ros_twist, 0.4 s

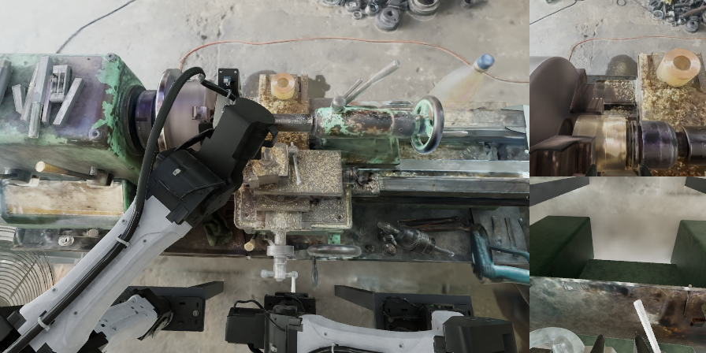R 33 3 972, 16 -11 -98, 1 99 -10, 17. L 364 122 1192, 76 1 -65, 0 -100 -1, 24. Camera 102 52 1722, 28 2 -96, 2 -100 -2

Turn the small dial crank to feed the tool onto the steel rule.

right_twist: {linear: {x: -0.003, y: -0.015, z: -0.008}, angular: {x: -0.11, y: 0.01, z: -0.03}}
right_gripper: {position: 0.016}
left_twist: {linear: {x: 0.000, y: -0.001, z: 0.000}, angular: {x: 0.00, y: 0.00, z: 0.00}}
left_gripper: {position: 0.020}
